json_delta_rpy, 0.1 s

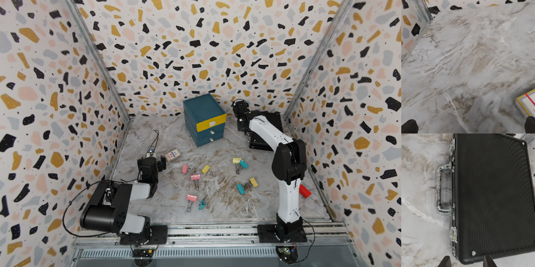R 506 -229 177, 53 -42 -73, -20 -90 38, 26. L 353 316 94, 89 24 -40, 19 -97 -16, 89. Camera -123 51 877, 64 0 -77, -1 -100 -1

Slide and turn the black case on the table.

{"right": {"position": {"x": -0.2, "y": 0.4, "z": -0.4}}}
